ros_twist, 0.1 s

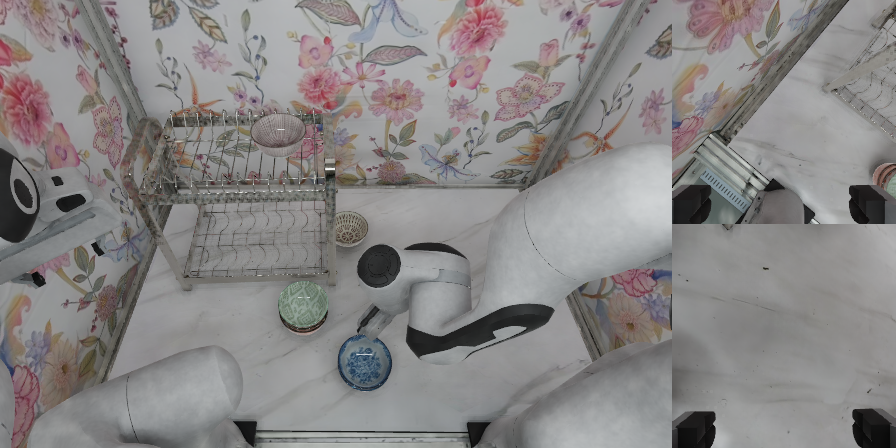R 267 -86 133, 26 -27 -93, 63 -68 38, 76. L 201 470 386, 0 0 -100, 64 -77 0, 78. Camera -129 54 880, 64 0 -77, 0 -100 0

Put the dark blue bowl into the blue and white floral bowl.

right_twist: {linear: {x: 0.077, y: -0.099, z: -0.036}, angular: {x: 0.00, y: 0.00, z: 0.00}}
right_gripper: {position: 0.078}
left_twist: {linear: {x: 0.000, y: 0.000, z: 0.000}, angular: {x: 0.00, y: 0.00, z: 0.00}}
left_gripper: {position: 0.078}
